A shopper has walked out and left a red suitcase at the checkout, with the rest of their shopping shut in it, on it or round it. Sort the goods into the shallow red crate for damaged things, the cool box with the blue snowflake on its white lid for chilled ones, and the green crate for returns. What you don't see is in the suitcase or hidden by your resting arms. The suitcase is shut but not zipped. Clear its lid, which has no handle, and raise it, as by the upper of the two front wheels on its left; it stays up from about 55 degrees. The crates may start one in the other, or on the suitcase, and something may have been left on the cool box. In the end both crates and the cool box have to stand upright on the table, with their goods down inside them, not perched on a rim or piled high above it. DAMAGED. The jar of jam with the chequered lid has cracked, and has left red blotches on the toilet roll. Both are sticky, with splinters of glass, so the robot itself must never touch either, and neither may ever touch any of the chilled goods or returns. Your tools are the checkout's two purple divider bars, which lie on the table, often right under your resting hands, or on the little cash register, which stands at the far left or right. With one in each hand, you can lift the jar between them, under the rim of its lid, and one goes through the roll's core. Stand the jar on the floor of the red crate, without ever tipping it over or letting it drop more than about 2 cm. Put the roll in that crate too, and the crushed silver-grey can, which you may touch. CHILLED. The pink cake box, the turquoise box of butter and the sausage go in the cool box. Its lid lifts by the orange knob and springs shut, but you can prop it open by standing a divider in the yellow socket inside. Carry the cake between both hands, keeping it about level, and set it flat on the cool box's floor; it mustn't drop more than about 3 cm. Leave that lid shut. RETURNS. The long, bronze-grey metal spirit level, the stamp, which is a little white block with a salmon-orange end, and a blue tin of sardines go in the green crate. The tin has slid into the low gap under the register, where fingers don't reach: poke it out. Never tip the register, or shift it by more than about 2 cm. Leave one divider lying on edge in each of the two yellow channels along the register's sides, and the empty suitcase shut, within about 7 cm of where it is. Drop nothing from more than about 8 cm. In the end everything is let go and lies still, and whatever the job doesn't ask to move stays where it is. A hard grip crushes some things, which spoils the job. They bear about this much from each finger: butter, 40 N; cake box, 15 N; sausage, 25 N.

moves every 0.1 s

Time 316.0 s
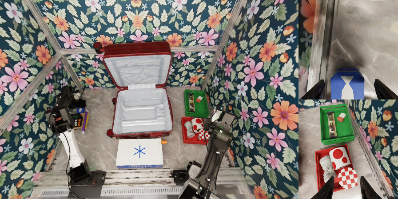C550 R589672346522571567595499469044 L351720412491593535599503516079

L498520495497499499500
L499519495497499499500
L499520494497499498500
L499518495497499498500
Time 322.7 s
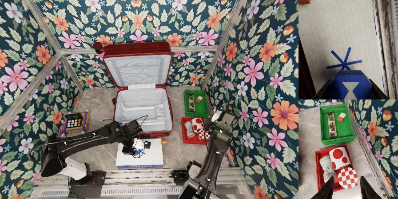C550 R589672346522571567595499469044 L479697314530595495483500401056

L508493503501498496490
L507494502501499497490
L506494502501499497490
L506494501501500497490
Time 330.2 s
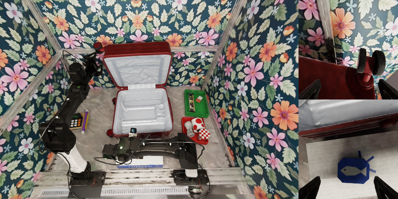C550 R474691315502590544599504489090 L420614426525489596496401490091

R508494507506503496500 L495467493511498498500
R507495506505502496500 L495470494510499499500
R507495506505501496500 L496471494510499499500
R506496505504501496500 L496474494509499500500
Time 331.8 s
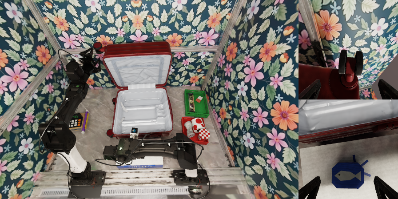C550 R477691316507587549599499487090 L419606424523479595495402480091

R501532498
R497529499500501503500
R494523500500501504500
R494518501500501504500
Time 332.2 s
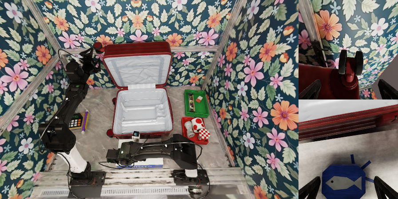C550 R479701316508587549599499487090 L419606424523479595495402480091

R494512501500501503500
R496510501
R497507500
R499506500
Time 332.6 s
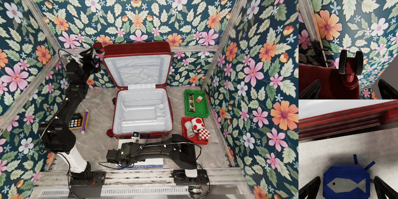C550 R478702316506587549599500486090 L419606424523480595495402480091

R500506500
R500505500
R500505500
R500504500
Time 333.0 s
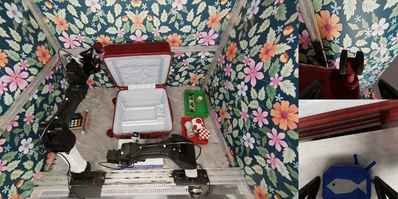C550 R478703316507587549599500486090 L419607424523480595495402481091

R500503500
hold
hold
hold
hold
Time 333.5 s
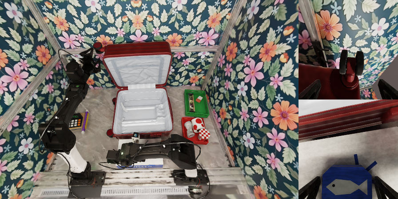C550 R477704316507587549599501486090 L419607424523480595495402481091

R501500500500500500460
R501500500500500500460
R501500500500500500460
R501500500500500500460
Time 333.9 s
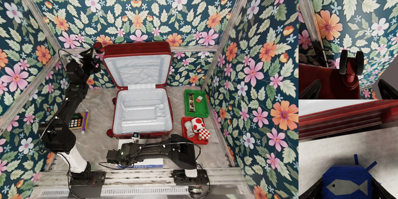C550 R477704316507587549599501486072 L419607424523480595495402481091

R501500500500500500460
R501500500500500500460
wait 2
R501497500
R501494500
R501485500
R500477500
R501468502
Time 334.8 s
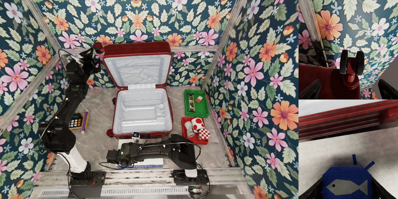C550 R478702316508587549599499486072 L419607424523480595495402481091

R500462503
R514459518501502498490
R529457533501504495490
R545457545501506491490
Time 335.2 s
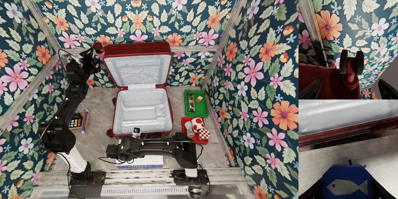C550 R482695321512587548598496482072 L419607424523480595495402481091

R555457551502507489490
R557461550502507489490
R556464549502507490490
R551470554502511493490
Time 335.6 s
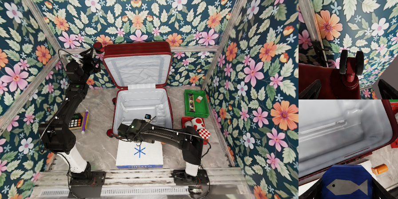C550 R499688338527585545594486469072 L419607424523480595495402481091

R546474558503514496490
R542480562504517500490
R540487564504519501490
R542495563504519501490
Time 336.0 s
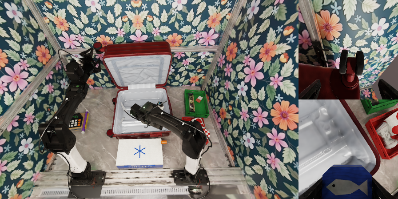C550 R514684357537585538584487448072 L419607424523480595495402481091

R543497562505520502490
R548496558506519503490
R550493557508519504490
R554493553508518503490
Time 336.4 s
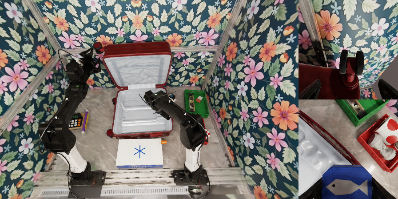C550 R531686374544585530568490428072 L419607424523480595495402481091

R557494550508518503490
R560495545508518502490
R563495542509517502490
R564496538508516501490
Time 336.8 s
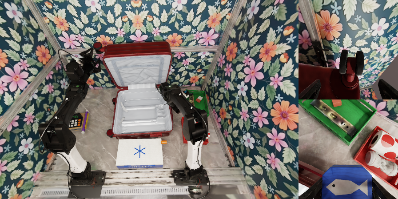C550 R552687386549584523550494413072 L419607424523480595495402481091

R565496537508516501490
R564500540507514501490
R562503542506513502490
R560509544504511503490
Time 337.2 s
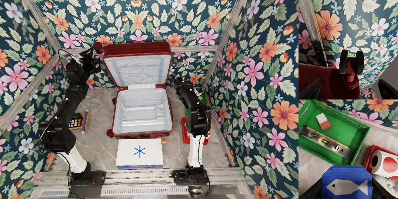C550 R574690396552584516532498405072 L419607424523480595495402481091

R558513545503510504490
R558519538501508504490
R559524528500508505490
R555526517499507505490
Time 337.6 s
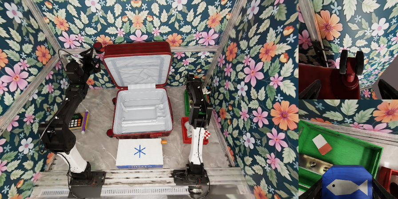C550 R594699409552585510519500402072 L419607424523480595495402481091

R551526512499506505490
R531518507500502504490
R513512505501499503490
R501502504502497502490
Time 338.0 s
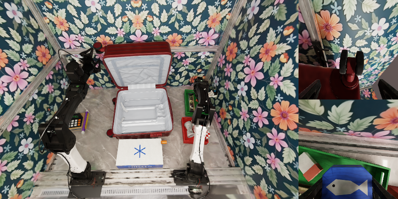C550 R606708409550587503512496401072 L419607424523480595495402481091

R496495509504497501490
R497486512506497501490
R498484512507498500490
R498483512507498500490
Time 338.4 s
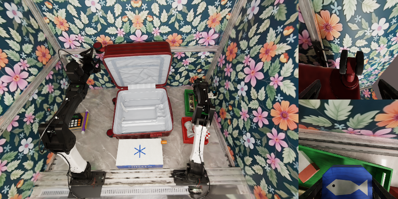C550 R606710408549587501513495401072 L419607424523480595495402481091

R498484511506498500490
R498484510506498500490
R498486508505498500490
R498491503
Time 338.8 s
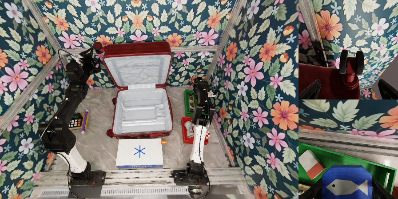C550 R605709411549587506514498401072 L419607424523480595495402481091

R499492501
R500493500
R501497499
R500502498
